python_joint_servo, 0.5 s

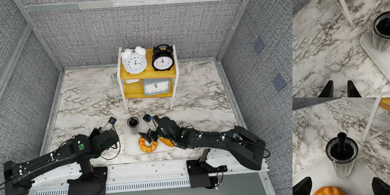R joints 57 70 24 19 0 0, 193 0 131, 48 74 -47, 84 -54 0, 84. L joints -67 45 41 -59 -40 -21, 167 186 176, 73 -6 -68, -42 -82 -38, 21. Camera -182 -6 997, 54 -2 -84, -6 -100 -2
right.servo_j([1.003, 1.229, 0.422, 0.326, -0.001, 0.006])
right.gripper.move(0.084)
left.servo_j([-1.166, 0.794, 0.707, -1.027, -0.701, -0.371])
left.gripper.move(0.021)

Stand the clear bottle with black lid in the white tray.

right.servo_j([1.006, 1.018, 0.524, 0.050, 0.003, 0.004])
right.gripper.move(0.085)
